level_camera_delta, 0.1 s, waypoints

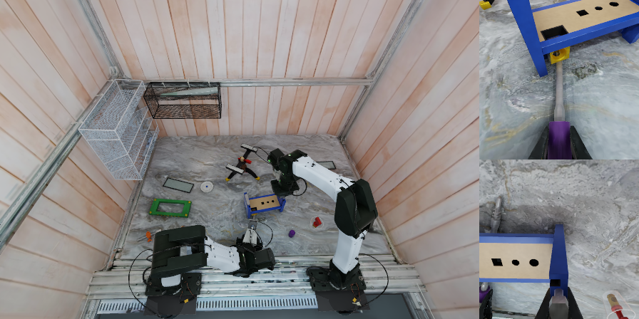R 181 785 432, 1 100 -1, 98 -1 22, 12. L 44 867 288, 15 59 79, 98 1 -20, 20. Camera 880, 0 78 63, 100 0 0

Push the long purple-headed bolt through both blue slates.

R497501502499501500488 L505502501499501500487
